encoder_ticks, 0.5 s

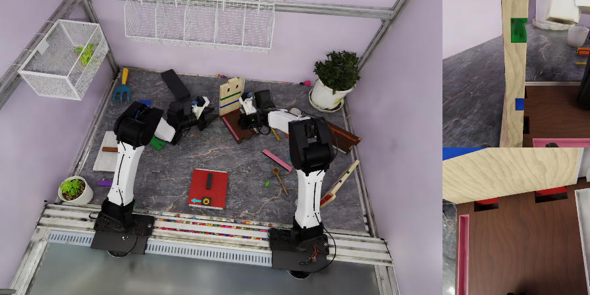R joints 19 124 83 -15 -23 1, 472 -75 28, 37 52 -77, 49 -81 -31, 0. L joints -17 137 64 62 39 8, 493 46 52, 55 -82 -13, -83 -55 -1, 34. Camera -160 -30 888, 50 3 -87, 10 -100 2
2269,3462,2988,1880,1787,2054,0,1860,3603,2781,2752,2492,2136,34

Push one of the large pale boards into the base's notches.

2269,3464,2989,1874,1789,2051,0,1852,3616,2813,2736,2485,2131,33
